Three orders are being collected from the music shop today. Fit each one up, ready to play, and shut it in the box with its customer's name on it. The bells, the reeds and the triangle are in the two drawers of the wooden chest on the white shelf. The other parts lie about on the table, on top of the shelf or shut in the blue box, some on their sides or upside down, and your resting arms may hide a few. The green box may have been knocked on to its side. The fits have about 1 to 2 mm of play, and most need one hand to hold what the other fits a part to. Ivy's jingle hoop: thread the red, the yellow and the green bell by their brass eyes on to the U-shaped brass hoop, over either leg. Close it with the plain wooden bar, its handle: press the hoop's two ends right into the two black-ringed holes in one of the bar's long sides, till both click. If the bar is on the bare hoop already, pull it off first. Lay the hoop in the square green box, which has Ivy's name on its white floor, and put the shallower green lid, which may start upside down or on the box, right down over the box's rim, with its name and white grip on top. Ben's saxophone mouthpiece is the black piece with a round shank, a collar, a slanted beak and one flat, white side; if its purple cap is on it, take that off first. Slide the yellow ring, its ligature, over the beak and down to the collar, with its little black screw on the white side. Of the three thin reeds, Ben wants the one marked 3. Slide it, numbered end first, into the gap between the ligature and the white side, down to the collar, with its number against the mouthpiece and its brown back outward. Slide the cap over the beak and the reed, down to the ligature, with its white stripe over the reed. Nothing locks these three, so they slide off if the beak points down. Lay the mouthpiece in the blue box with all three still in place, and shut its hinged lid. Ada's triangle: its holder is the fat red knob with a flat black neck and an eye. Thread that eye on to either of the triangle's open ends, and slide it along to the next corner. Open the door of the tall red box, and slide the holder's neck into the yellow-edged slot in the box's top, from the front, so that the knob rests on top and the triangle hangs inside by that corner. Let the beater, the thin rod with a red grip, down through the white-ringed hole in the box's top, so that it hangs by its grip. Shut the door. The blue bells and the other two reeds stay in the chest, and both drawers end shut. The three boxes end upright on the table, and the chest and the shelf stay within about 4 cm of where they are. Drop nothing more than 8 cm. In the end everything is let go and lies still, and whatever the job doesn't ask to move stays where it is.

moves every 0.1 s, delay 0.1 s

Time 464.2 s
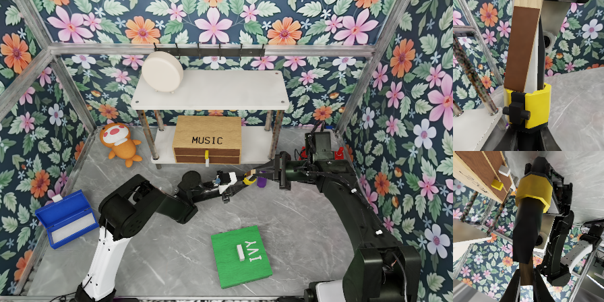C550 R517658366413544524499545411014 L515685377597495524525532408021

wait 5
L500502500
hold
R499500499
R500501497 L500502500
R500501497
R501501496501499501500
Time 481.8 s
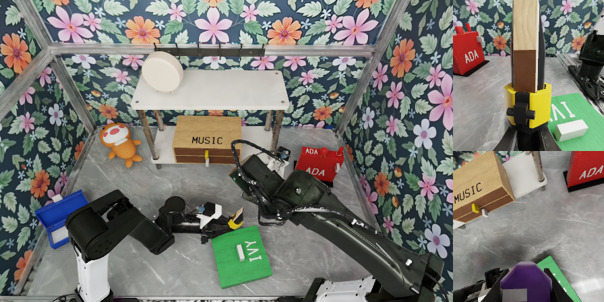C550 R521653350501574567592526470036 L502694341599514500501499400021

R484511489505499505500
R489515499504501502500
R491512502504501502500
R492502503504501503500
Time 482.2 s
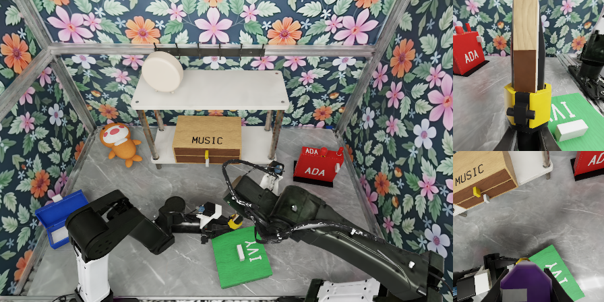C550 R517659343498575566593526474036 L502694341599514500501499400021

R493497504505501504500
R494493504505501504500
R494493504505501504500
R495493504505501503500
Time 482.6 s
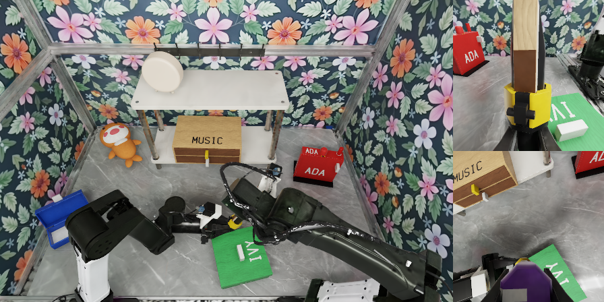C550 R517660344498575566593526474036 L502694341599514500501499400021

R495493503505501503500
R496494503504501503500
R498496502502501502500
R500497502
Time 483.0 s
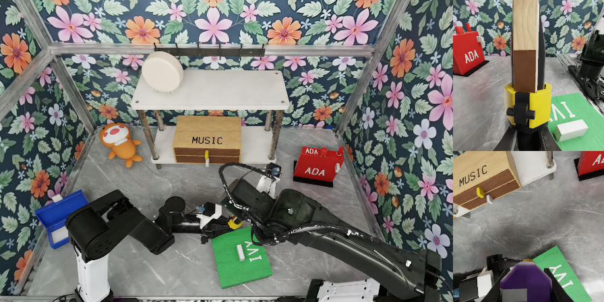C550 R515659344497573569592529474037 L502694341599514500501499400021

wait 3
R499501501500500501500
R497504501501501502500
R496504501
R497507501
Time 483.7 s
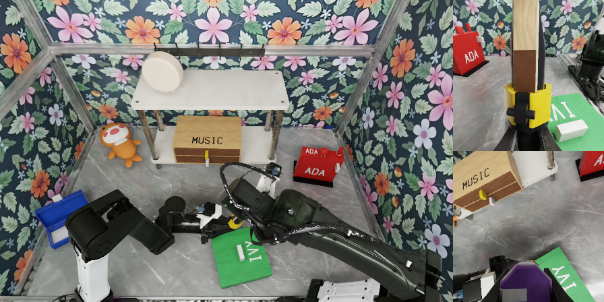C550 R515660345496572570592531474037 L502694341599514500501499400021

R496507501
R496508500
R496508500
R496509499
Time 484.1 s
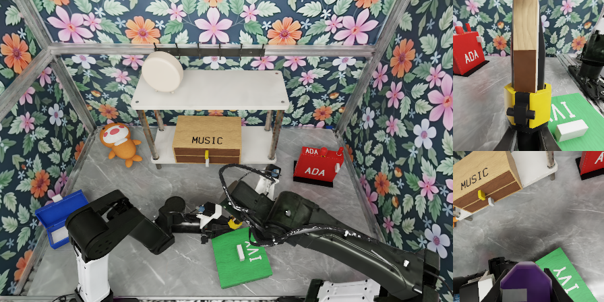C550 R514661345496571570591531473037 L502694341599514500501499400021

R497508499
R497508499
R497508499
R497508499
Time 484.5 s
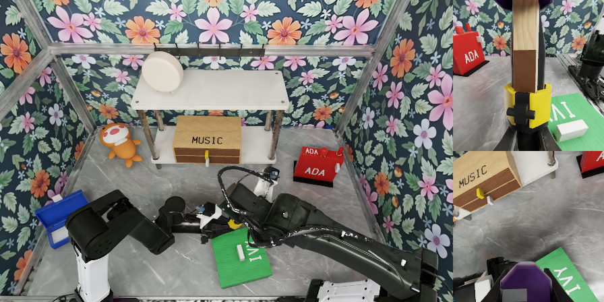C550 R514663345496571570591531473037 L502694341599514500501499400021

R498508498499499499500
R499508498
R499508498
R500507497
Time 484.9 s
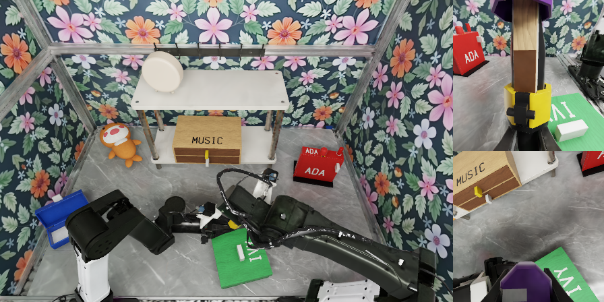C550 R514665345496572570591531473037 L502694341599514500501499400021

R499504498
R499502498
R499502498
R499502498
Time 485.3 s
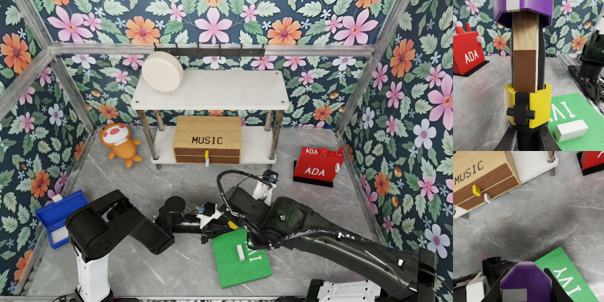C550 R514666345496572570591531473037 L502694341599514500501499400021

R499502498
R499502499
R500502499
hold
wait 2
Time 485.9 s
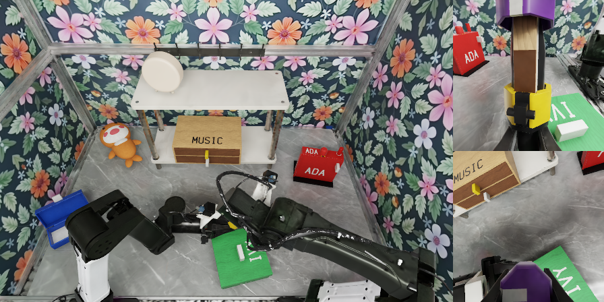C550 R514666344496572569592530474037 L502694341599514500501499400021

hold
R498503500
R496505500
R496505500500500501500
R495507501
R495508501
R495507501
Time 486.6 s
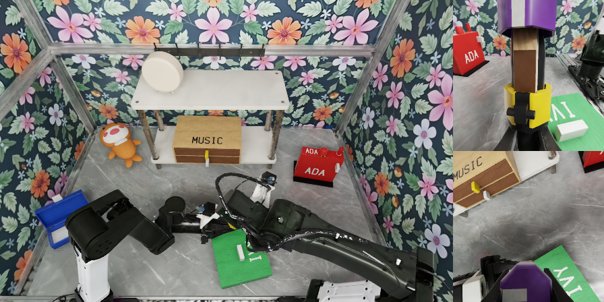C550 R513668344496572569592531474037 L502694341599514500501499400021

R495507501
R495508502
R494509501
R493509501
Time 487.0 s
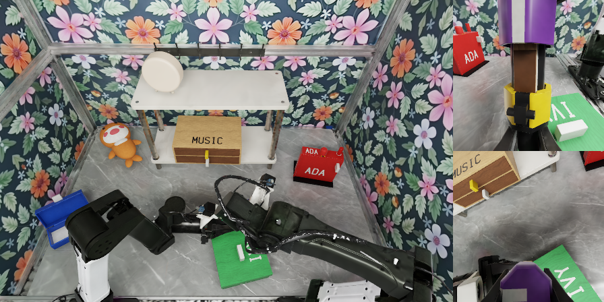C550 R513670344496572570591531474037 L502694341599514500500499400021

R493510501
R493509502
R492510502
R491510502
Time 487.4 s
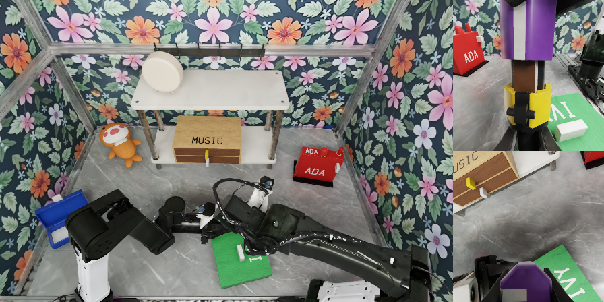C550 R512672344496572570592530474037 L502694341599514500500499400021

R492509501
R492509501
R493510500499500500500
R494510500
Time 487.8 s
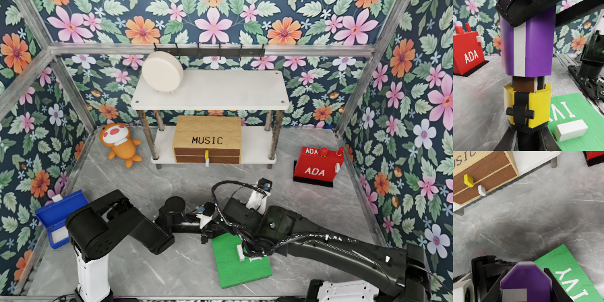C550 R511675344496572570592530474037 L502694341599514500501499400021

R495508500
R496505500
R496503500
R497503500
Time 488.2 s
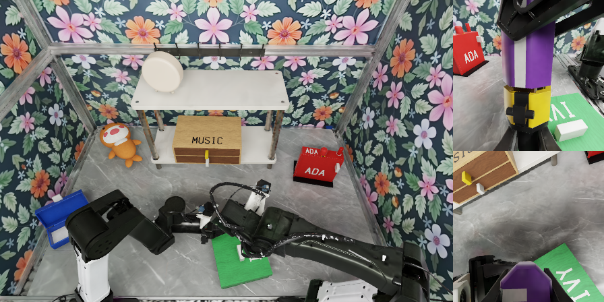C550 R511676344497572569592530473037 L502694341599514500500499400021

R497503500
R497503500
R497503500
R497503500
R497501500
R498500500
hold
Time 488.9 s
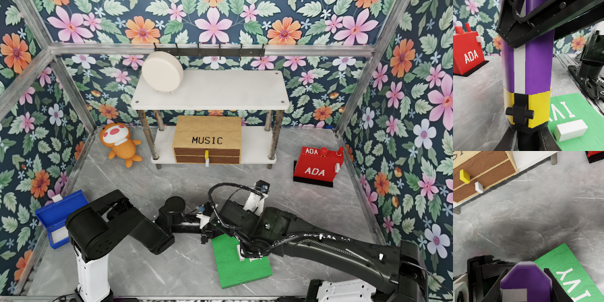C550 R511677344497572569592529473037 L502694341599514500500499400021

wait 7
R498500500500499500518
R498500500500499501518
R500500500500499500512
R504501500
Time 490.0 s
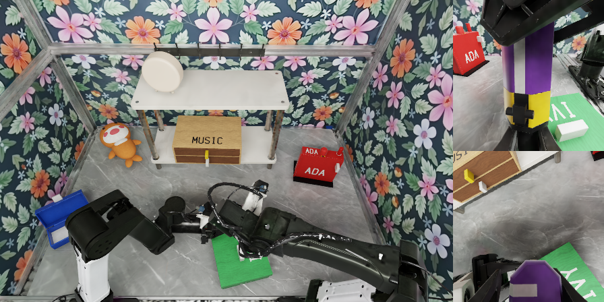C550 R509677344495572569591532474053 L502694342599514501501499400021

R506501500
R506501500
R505501499
R505501499
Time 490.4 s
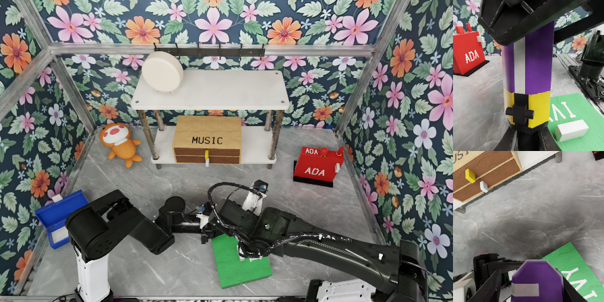C550 R509677344494572569591532474053 L502694342599514501501499400021

R505501499
R504501500
R503500499
R502500499
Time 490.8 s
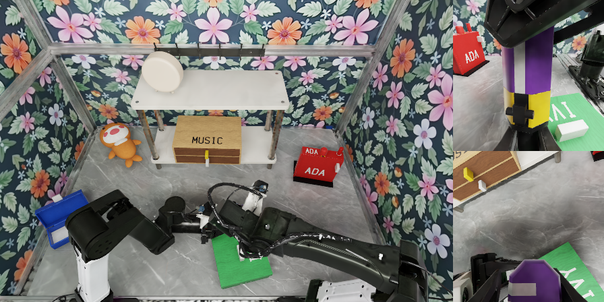C550 R509677344495572569592530475053 L502694342599514501501499400021

hold
hold
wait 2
R509497493499503498500
R517494485498505495500
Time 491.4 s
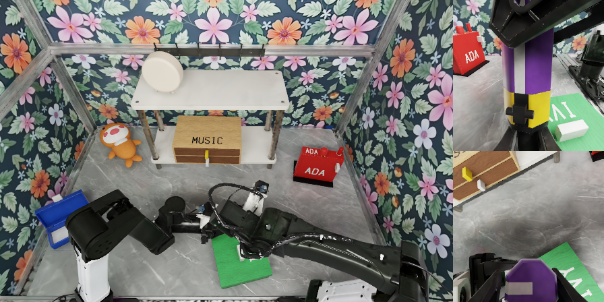C550 R510677343496572569592529474053 L502694342599514501501499400021

R519481477499505496500
R516467472501505498500
R524462485502510500500
R533464499503516501500
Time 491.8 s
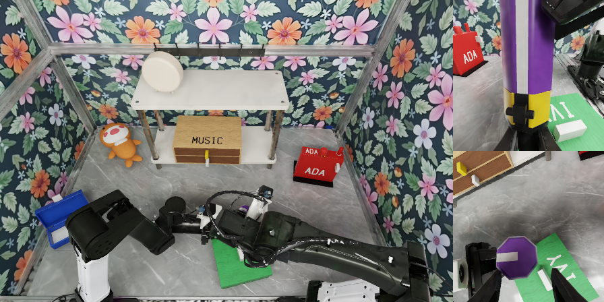C550 R513673336498574567593526473053 L502694341599514500500499400021

R541476518503522501500 L500501501
R543484529503524501500 L500501503499498500490
R545489534503525501500 L492502508495492502490
R544490534503524501500 L484502513490485504490
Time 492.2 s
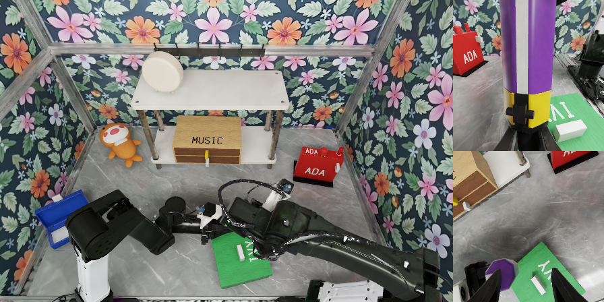C550 R525667340511574567585528455053 L502694341599514500501498400021

R540489530503522501500 L467503514483477507490
R534489526503519501500 L455501515478470509490
R523489520503513501500 L441499514475464511490
R515491516502509500500 L433503513472460514490
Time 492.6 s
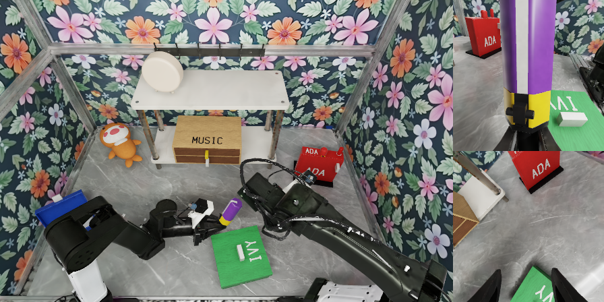C550 R539666349527573562571529435053 L493694343596522518522485404021

R505493512502505500500 L427506510471458515490
R500493509502502500500 L424509506470457515490
R498494507 L423510504470457514490
R498493506 L421511502469458514490
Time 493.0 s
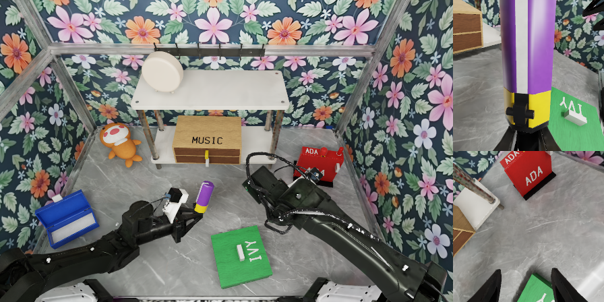C550 R542666350531573560567528431053 L474683346581533548557470424021

R498493506 L423506503470458513490
R498493506 L426494504473458511490
R498494506 L428486504476459508490
R499497504 L428485503478458507490
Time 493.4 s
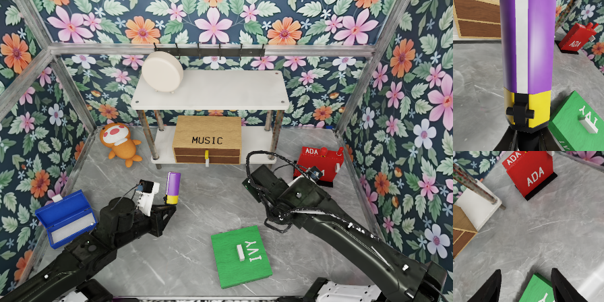C550 R541664351530573561567529432053 L455677348556550566583462460021

R500498502 L429489502479458505490
L432490500480458504490
L435495500481457502490
L438498499482457501490
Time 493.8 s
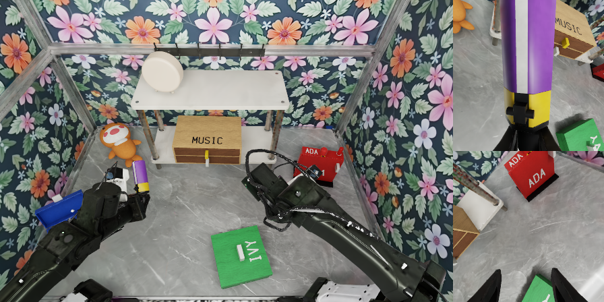C550 R541664352531572562567530432053 L437668351526563574591460502021

L441504498483456499490
L443508497484456498490
L446513496486455497490
L449515495487455497490
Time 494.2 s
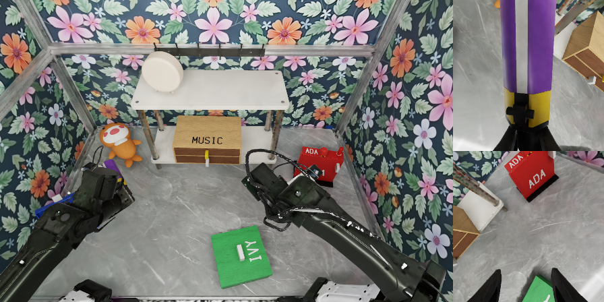C550 R541664352531572562567530432053 L423667355498574567580461545021

L452520493488455497490
L453523491488455497490
L454524489487455497490
L454524488487456497490
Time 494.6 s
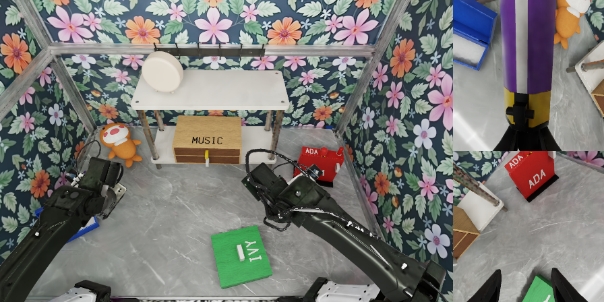C550 R541664352531572562567530432053 L409675357476584549546466582021

L455524487486456498490
L457524484485457498490
L458524482484457499490
L459523480483457499490
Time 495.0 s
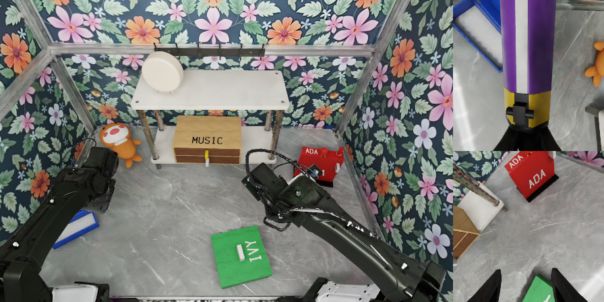C550 R541664352531572562567530432053 L397683360466591525505475597021

L460523478482457499490
L461523477481457498490
L463522478481461498490
L466522480482464497490
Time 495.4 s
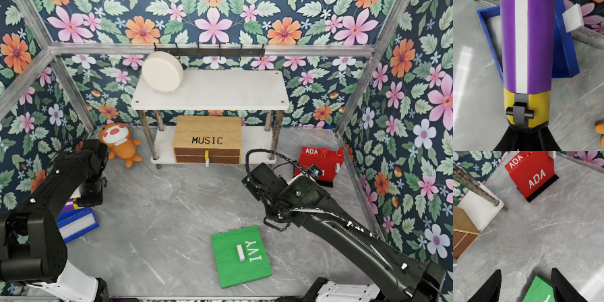C550 R541664352531572562567530432053 L386690362465593504468484593021

L475524482485476498490
L482527482487486498490
L493524476487494499490
L498520473487497499490
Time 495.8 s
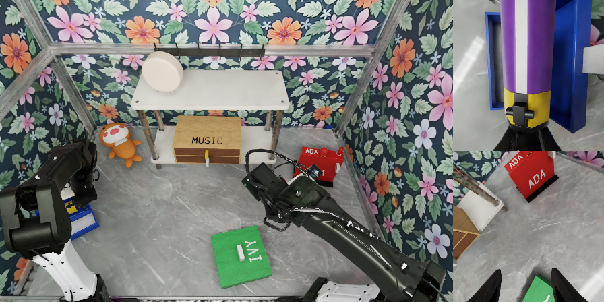C550 R541664352531572562567530432053 L376698365468594491445490583021

L501514471486498499490
L502510471486498499490
L501506472487499499490
L501504472487499499490
